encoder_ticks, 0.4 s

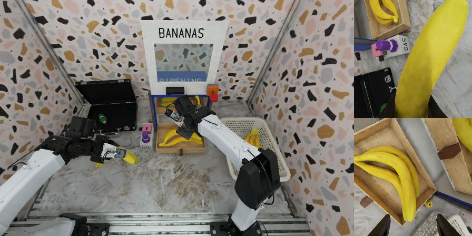R joints 31 103 92 -53 15 -31, 394 -120 180, 51 1 -86, 73 -53 43, 64. L joints -11 71 60 -50 19 89, 279 193 174, 38 -42 -83, -86 16 -48, 33. Camera -60 -57 795, 64 -2 -77, -1 -100 1
2402,3216,3095,1446,2214,1699,64,1920,2859,2726,1481,2262,3065,33

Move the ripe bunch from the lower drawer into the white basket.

2387,3264,3139,1374,2205,1634,64,1920,2859,2726,1481,2262,3065,0
